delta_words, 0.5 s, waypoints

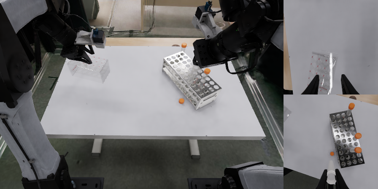R 166 336 366, -18 86 49, 95 4 30, 15. L -184 414 470, 40 90 19, -10 25 -96, 39. Camera 567, 1 81 59, 100 -1 0

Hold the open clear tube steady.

R left 138 down 1 away 2 tipaway 3 ccw 15 close 6 L right 45 up 5 near 55 tipnear 1 ccw 7 tipright 39 open 1
